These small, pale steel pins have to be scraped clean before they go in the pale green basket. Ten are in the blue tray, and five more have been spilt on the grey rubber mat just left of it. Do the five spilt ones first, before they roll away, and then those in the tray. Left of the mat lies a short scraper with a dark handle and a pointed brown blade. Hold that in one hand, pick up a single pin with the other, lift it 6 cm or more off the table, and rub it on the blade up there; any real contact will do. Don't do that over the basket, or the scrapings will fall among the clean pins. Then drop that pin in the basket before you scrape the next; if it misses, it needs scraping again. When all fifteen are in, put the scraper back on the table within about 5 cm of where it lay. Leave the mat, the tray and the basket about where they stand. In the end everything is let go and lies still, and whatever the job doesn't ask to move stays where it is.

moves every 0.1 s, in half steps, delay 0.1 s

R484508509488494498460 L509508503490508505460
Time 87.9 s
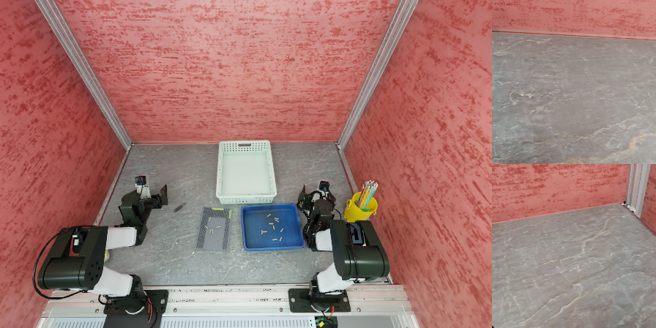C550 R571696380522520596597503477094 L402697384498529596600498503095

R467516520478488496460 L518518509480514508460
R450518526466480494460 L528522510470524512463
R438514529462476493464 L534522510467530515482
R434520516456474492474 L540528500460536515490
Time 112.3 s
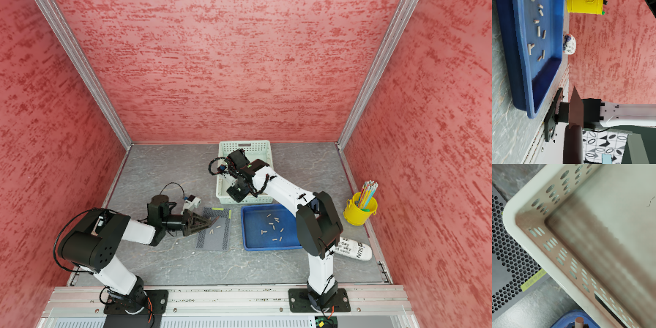C550 R490695375477594526565495576003 L465699343599512501512401503010

R517500575500490494498 L449502547499474502492
R520516569500492494498 L445502546499472502492
R520528563501492492498 L441502544499472502492
R519534560501492492498 L439502544499472502492
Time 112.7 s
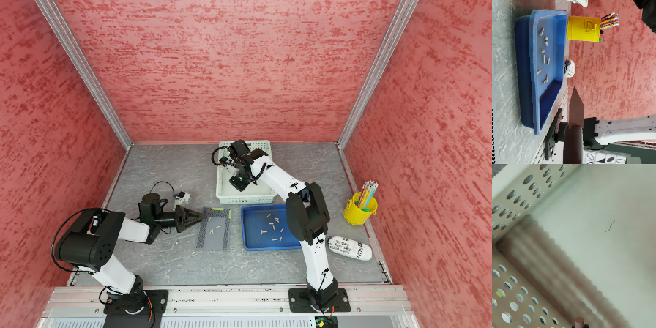C550 R492699388480595526562492578003 L458699349598512513512401504010

R519540558503492492498 L435502542499470502492
R521544559505494493498 L434502540499470502492
R519536554507494494498 L441502534499474502492
R512528555508496496498 L441502532499474502492
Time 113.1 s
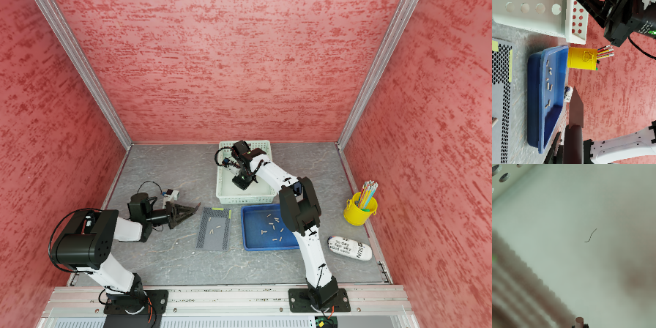C550 R495710395484596522560491580003 L448699356596512527511401506010

R509522557510496497498 L440502531499474502492
R505506544511496500522 L446502525499476502492
R505492534510498502522 L455502520499480502492
R497462509508498501516 L472502511499488502492
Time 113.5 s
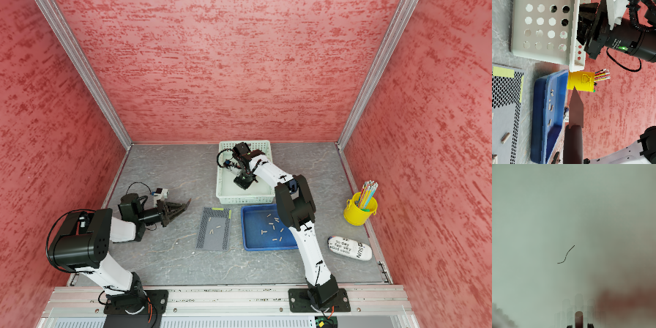C550 R497717400487597522558489581016 L440699360592512537510401507010

R489442494508498503500 L483502506499492502492
R483418477504488499500 L490502505499494502492
R478396462501480496500 L492502504
R473378456501474496500 L492502504501494503492
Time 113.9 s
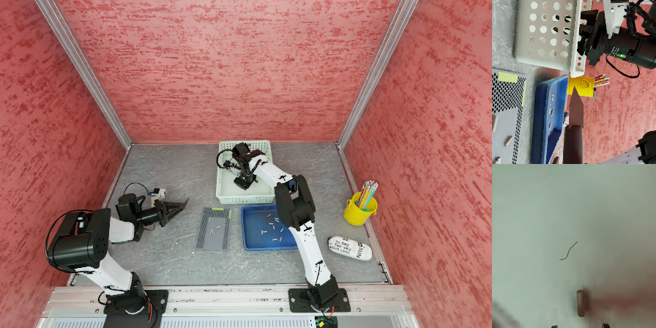C550 R496716398488597521556489582025 L438700361591512539510401507010

R472374447501470496500 L492502504501494503492
R480382433498468493500 L492502504501494503492
R483388424496468492500 L492502504501494503492
R492410442498476495500 L492502504501494503492
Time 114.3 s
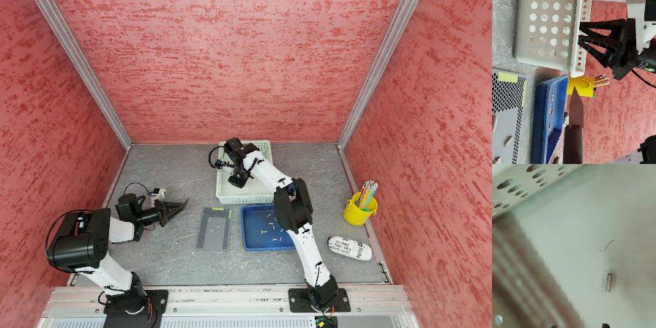C550 R490704392488598518543489590025 L438700361591512539510401507010

R490424435498476495500 L492502504
R487434425496474494500 L492502504
R478436413496470494500 L495500502
R483440430499476497500 L497500501
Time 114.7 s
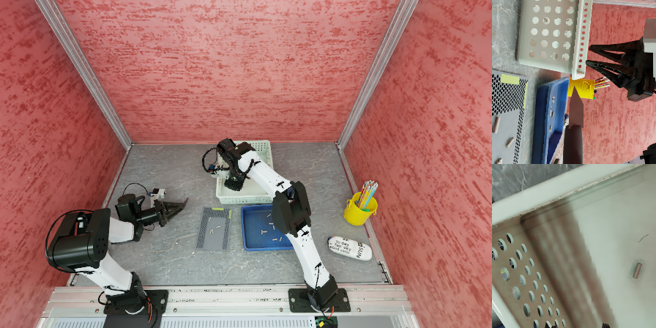C550 R486699383491599512530491595025 L438700361590513541510401508010

R484456428498476495500 L497498501
R487476425496474494500
R486490416495472492500
R489484436498478495500
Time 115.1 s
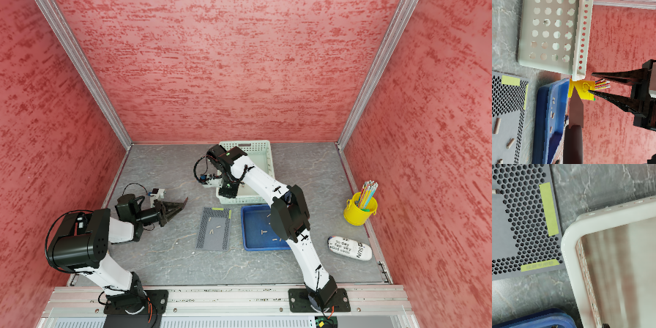C550 R482699372493599508517493598025 L438700361590513541511401508010

R485488443499476497500
R485498448500476500500
R485512441499472497500
R485500458500478500500
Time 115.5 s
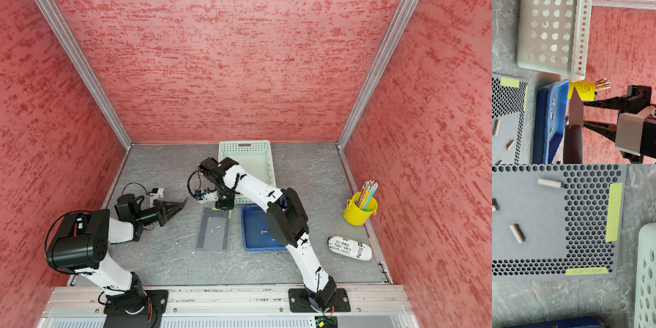C550 R479704361498600502504498600025 L437699362590513542511401507010

R478500462501476503500
R480504467501478503500
R485512465500478500500
R484512475501478503500
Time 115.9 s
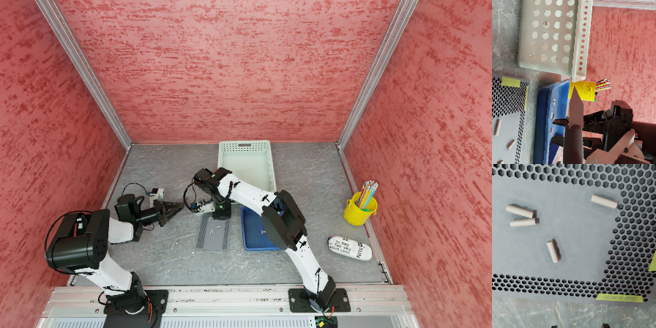C550 R476710355500600500492500600025 L437700361590513542511401507010

R481512489502478505500
R485508501504480506500
R486510503503482503500
R489512500501484503500
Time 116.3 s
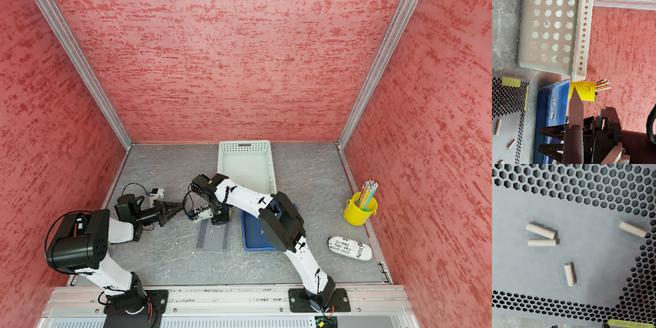C550 R473713353499600502483498598025 L437700361590513542511401507010

R491516497500486500500
R496514494500488500500
R496514494498488499500
R498514495498488499500
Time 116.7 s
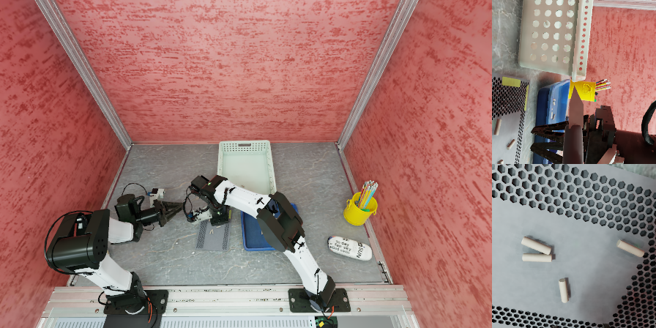C550 R471715353498600503477497597025 L437700361590513542511401507010

R498510495498490499500
R498508495498492499500
R498508493498492499500
R501506492498494499500
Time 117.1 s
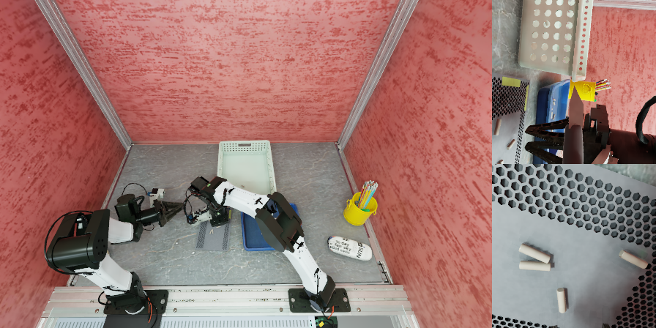C550 R471717354497600503473496596025 L437700361590513542511401507010

R503506492
R503502492
R503500492
R503500492
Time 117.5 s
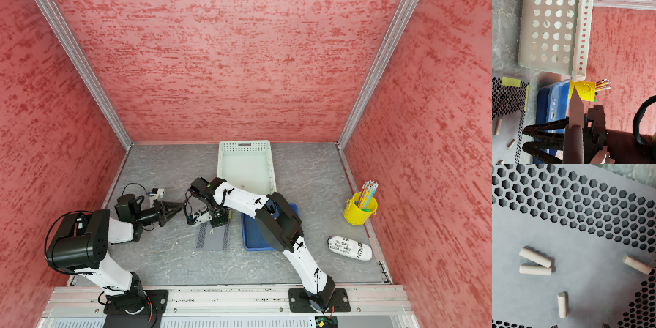C550 R471718353497600503472496596025 L437700361590513542511401507010

R503500492
R505500493
R505500491
R505500491
R505500491
R505498493
R503498492
R503498492
R502498494
R502498494
R502498494
R502498494
R502498494
R502498494
R502498494
R502498494
R502498494
R504504489495500496500
R506510483494502493500
R509516482493502491500
R511518481491502490500
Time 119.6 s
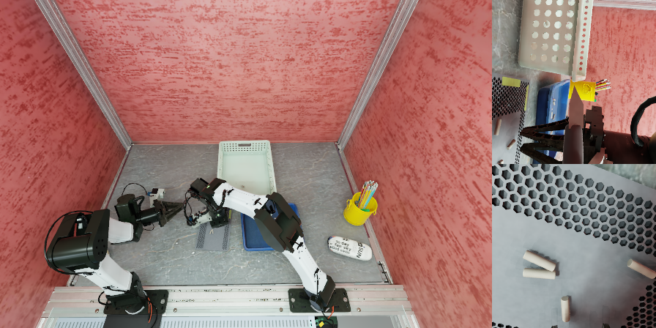C550 R470718353498600503471497596025 L437700361590513542511401507010

R513518483491502490500
R513512488493504491500
R510508491494504493500
R509506493496504494500
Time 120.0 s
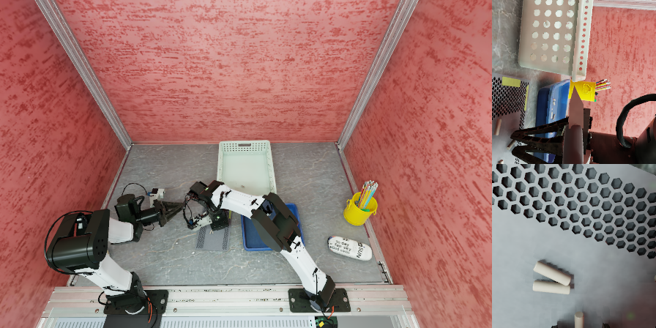C550 R471722351501600500470501595025 L437700361590513542511401507010

R507508492496504494500
R507510492494504493500
R509512493496504494500
R509512493496504494500
R509512493496504494476
R507512492496504494476
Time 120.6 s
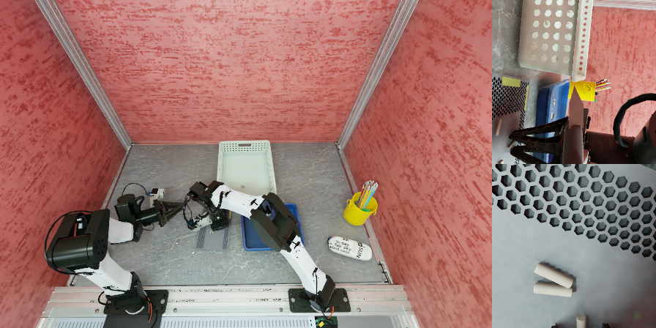C550 R471722351502600500470501596017 L437700361590513542511401507010

R510512491494504493492
R510512491496504494500
R510512491496504494500
R510512491496504494500
R510490491495508496498
R510470491496512499498
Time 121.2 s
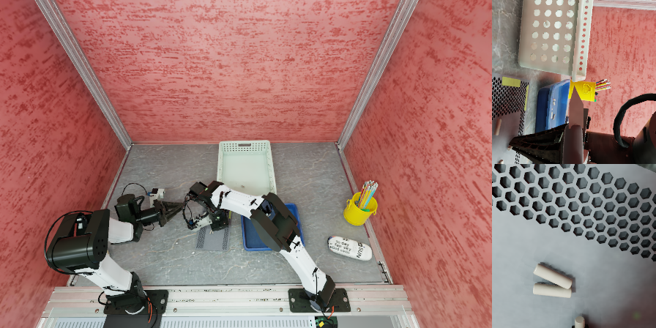C550 R471722351502600500471501596003 L437700361590513542511401507010

R515446488500526506498
R519420483502538513498
R524398481504546523498 L508500496498504499492
R519380483510550531498 L517500494500506500492
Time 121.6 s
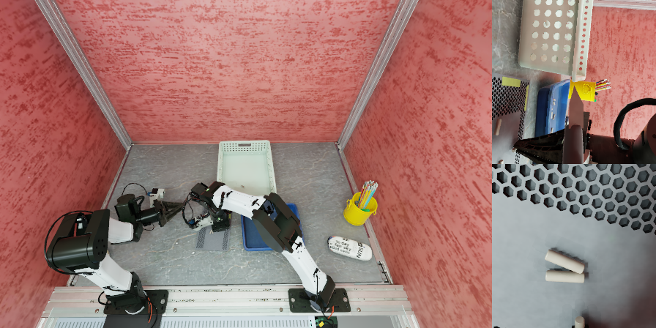C550 R474720349503600498481502598003 L437700361590513542511401507010

R516380485513552535498 L538500484500514500492
R518388485513554535498 L554500475500520500492
R522400487511554534498 L573500465500528500492
R523406485511554534498 L579498459500530500492
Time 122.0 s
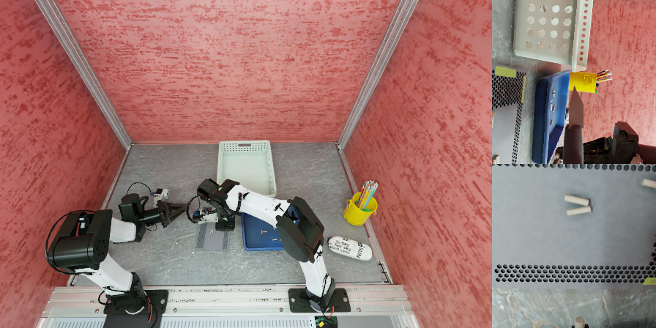C550 R479706344492600505504496600003 L443700359593513535512401507010

R513426494509542529498 L556498469500522500492
R513428494511540529498 L555498465500522500492
R515428495511542529498 L559500460500524500492
R515434493510536525498 L554500462500522500492
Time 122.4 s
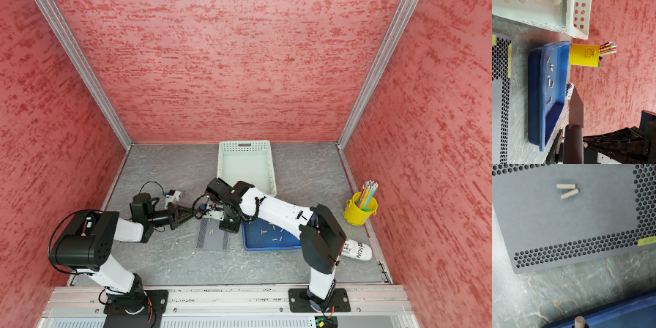C550 R484698341484598510525494597003 L452700353597513522512401505010

R497450503508536524498 L554500458500524500492
R483474513505534521498 L548500462500522500492
R480494514502532518498 L546500461500522500492
R479496511501528515498 L543500463500520500492
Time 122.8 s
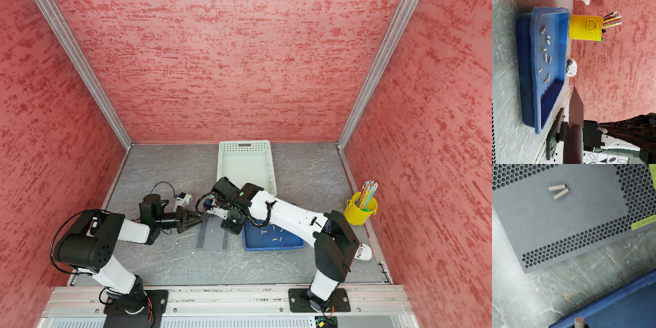C550 R485694340479597514540495591003 L461700347599513510513401503010

R478496513502522513498 L533500469500516500492
R478496513502518511498 L529500474500514500492
R483496513502516511498 L523500479500512500492
R484496509503514510498 L520500482500510500492
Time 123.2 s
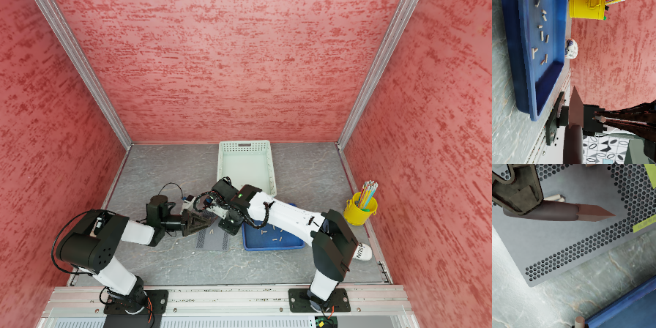C550 R483695341478596515549498587003 L466700342599513501513401503010

R486494510503512510498 L519500483500508500492
R484494509503512510498 L519498483500510500492
R483496511503514510498 L519498483500510500492
R486496510503512510498 L512498490500506500492
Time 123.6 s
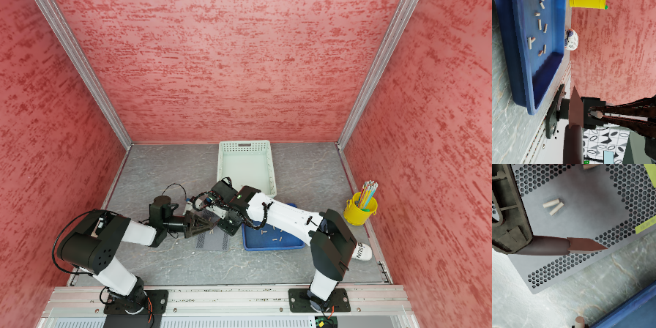C550 R482697341477596515554499584003 L468700340599513497513401502010

R486496510503512510498 L509498493
R488492510504508508498 L508498496
R488490510504506508498 L506498496
R488488510504504508498 L505498498
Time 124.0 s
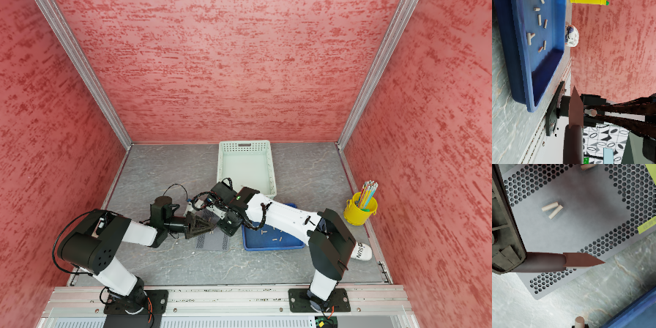C550 R482698341477596515557501582003 L469700339599513496513401503010

R488486510505504508498 L505498498
R490486511505504508498 L505498498
R490486509505504508498 L505498498
R490486509504502506498 L505498498
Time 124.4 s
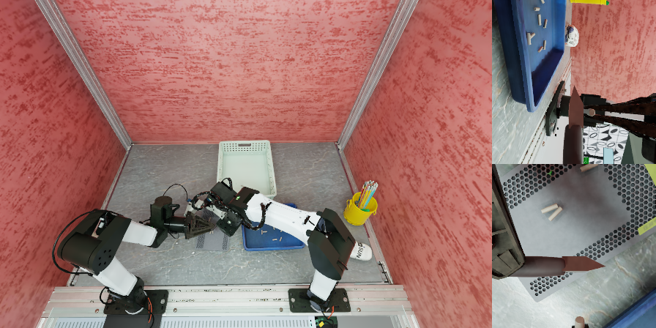C550 R482698341477596515558501582003 L469700339599513496513401503010

R491484507504502506498 L505498498
R490484509504502506498 L505498498
R490484509506502507498
R490484509506502507498
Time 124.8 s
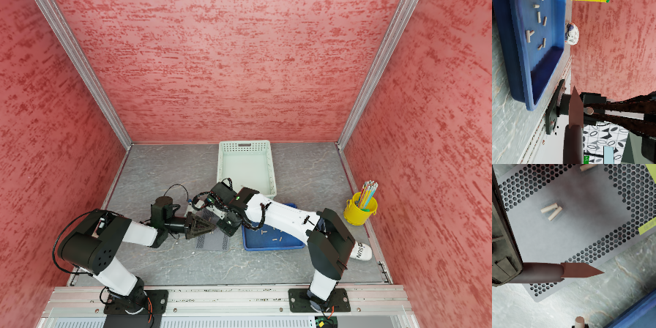C550 R482698341477596515558501582003 L469700338599513495513401502010

R490482509506502507498
R490482509506502507498 L501498503
R492482510506502507498
R492482510506502507498 L501498503
R492482510506502507498 L501498504
R492482510506502507498 L501498504
R492482510506502507498 L501498504
R489494513504502506498 L501498503
R486504514 L501498503
R486510514501502503498 L501498504
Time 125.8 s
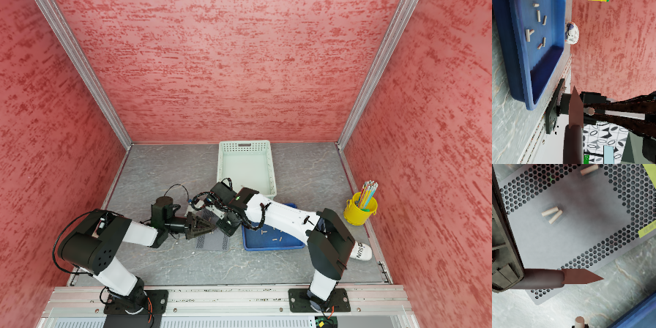C550 R481698341476596516558501582003 L469700338599513495513401502010

R489518513 L501498504
R480510518502502505498 L501498504
R469496527509502512498 L501498504
R466486528512502515498 L501498504
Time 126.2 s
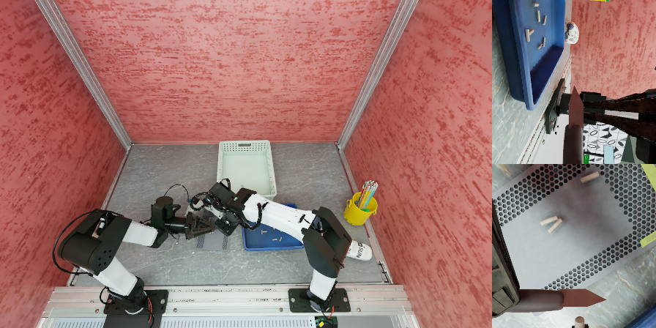C550 R479700343475595517558501582003 L469700338599513495513401502010

R466484528511502517498 L501498504
R471486528510502514498
R470486525510502514498
R470486525510502514498
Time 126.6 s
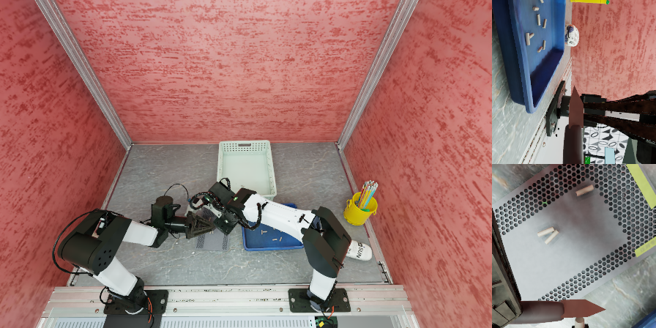C550 R478700344474595519559500581003 L469700339599514496514401502010

R471486526507502515498
R473484526507502515498
R473480526509502516498
R478476530509504516498
R484474532509504516498
R493474536508506514498
R501472539508508514498 L499500496
R513472547509512512498 L500500494
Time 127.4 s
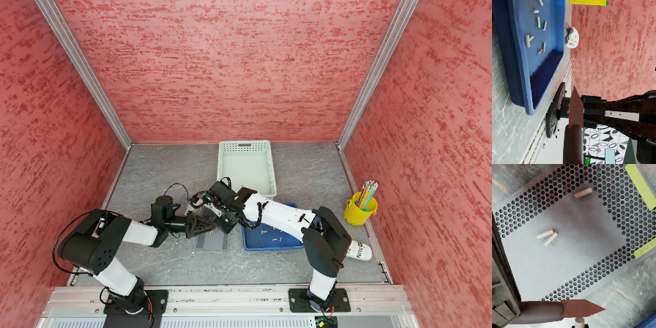C550 R478700345473594519559501580003 L469700339599514497514401502010

R522470551509514510498 L500500494
R530462564508508507498 L500500494
R538454569508500503498
R527454555508496503498
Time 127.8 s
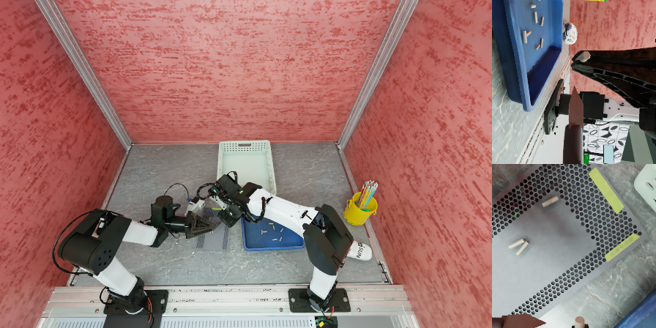C550 R483698352473594522565501576003 L469699338599513495513401502010

R522462557507486498498 L496504505
R521478559503478491498 L492504510500494500492
R523484572503472486498 L488504515500492500492
R522492557502478488498 L491504514499492502492
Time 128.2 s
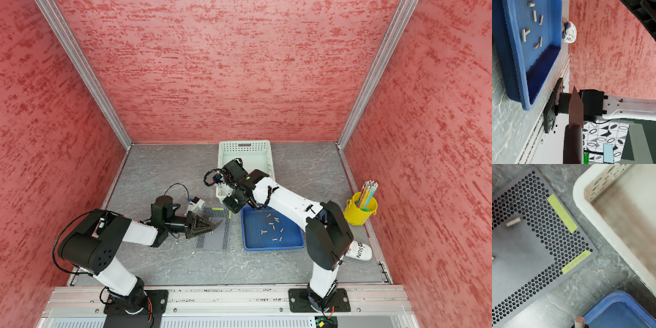C550 R486692364473593527563496578003 L469699338599512494512401501010

R521500553500474487498 L480508520497488501492
R516504555500472487498 L473510528497484503492
R513502575503470486498 L466510534497482503492
R516504561502476488498 L473510526497484503492
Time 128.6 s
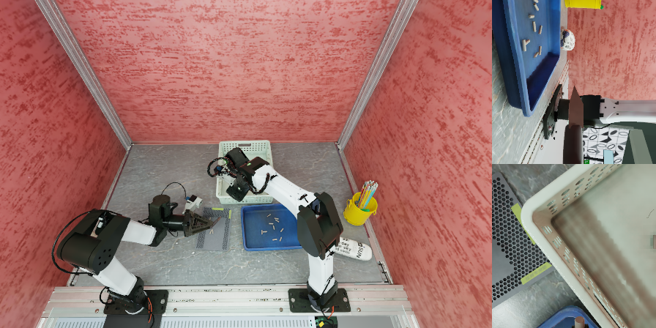C550 R489692375476593527555490583003 L467698341599512499512401501010

R518518556500474487498 L468510529497484503492
R517530553501472485498 L462510535497480501492
R518542566502470484498 L451510542497476501492
R517538551500476487498 L462508533497480501492
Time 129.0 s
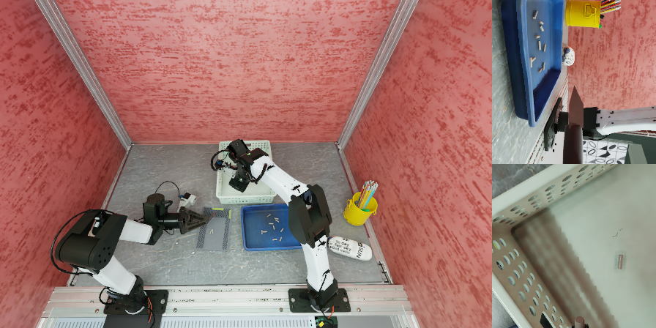C550 R491695386479594527545485588003 L462698346599512507512401502010

R520544545500476487498 L459510530497480503492
R518550543503474486498 L453512534495478502492
R517558553507472486498 L441512540495474502492
R518566556507472486498 L430510545495470502492
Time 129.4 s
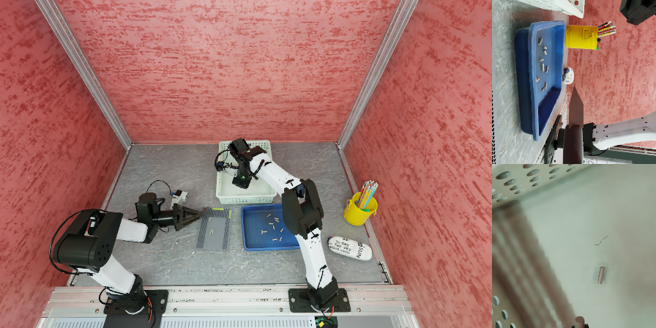C550 R493703393483595524534483592003 L456698352598512517511401503010

R517562557509474486498 L424510545495468502492
R511536546509480493498 L443510533497476501492
R505510534508486496522 L448508526497478501492
R501494522506492500522 L448508526499478502492
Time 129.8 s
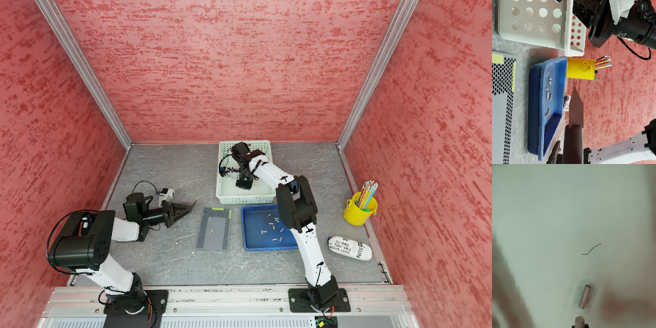C550 R496714398487596524523480595006 L445699358594512531511401505010

R489474507506494500516 L449508524497478501492
R483464489 L456508520497482501492
R474446473503480497500 L475508510497488501492
R467426462502466494500 L485508505497492501492
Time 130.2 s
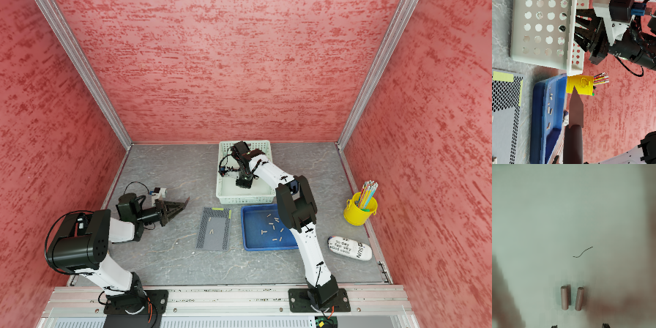C550 R495713399487596525521478595025 L439699361591512539510401506010

R463410455503454492500 L490508503497494501492
R465400451505450493500 L492508504497494501492
R467402443503448492500 L492508504497494501492
R468408435502446490500 L492510504497494501492
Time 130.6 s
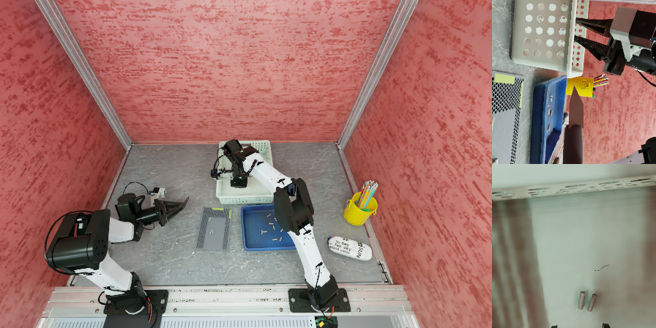C550 R488705394486596524501476597025 L438699361591512540510401506010

R464418429500444489500 L490510503497494501492
R462428424500444489500 L490510503497494501492
R461440420500444489500 L493510502496494501492
R462452418500444489500 L493510502496494501492
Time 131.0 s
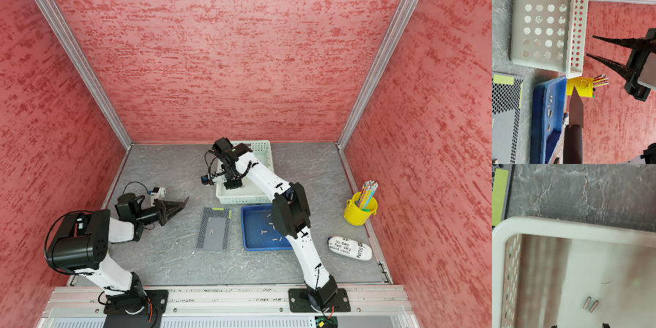C550 R480697385486597521475476594025 L438698361591512540510401505010

R463464420499446491500 L491512501496494501492
R462470422501446492500 L491512501496494501492
R464486429501446492500 L493512502496494501492
R465500432501446492500 L491512501496494501492
